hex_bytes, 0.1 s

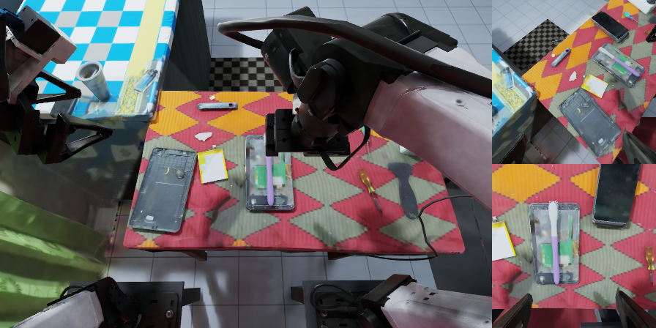R 92 394 218, 1 97 24, 100 -1 0, 79. L -231 299 223, 53 71 46, 66 -1 -75, 91. Camera 552, 0 91 42, 100 0 0

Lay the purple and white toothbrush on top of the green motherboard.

done
